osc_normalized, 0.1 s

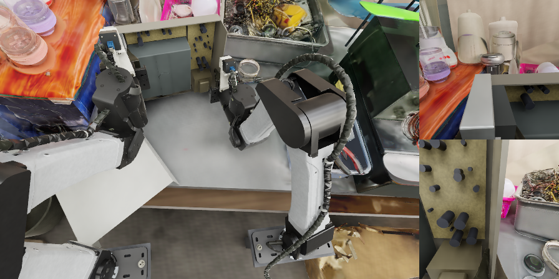R 503 -98 97, 98 20 0, 20 -98 2, 3. L 444 154 228, 98 20 2, 20 -98 -5, 37. Camera 32 13 585, 43 -11 -89, -12 -99 6

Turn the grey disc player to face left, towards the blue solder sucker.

[0.001, -0.002, 0.000, 0.000, 0.000, 0.000, 1.00, 0.000, -0.001, 0.002, 0.000, 0.000, 0.000, 1.00]
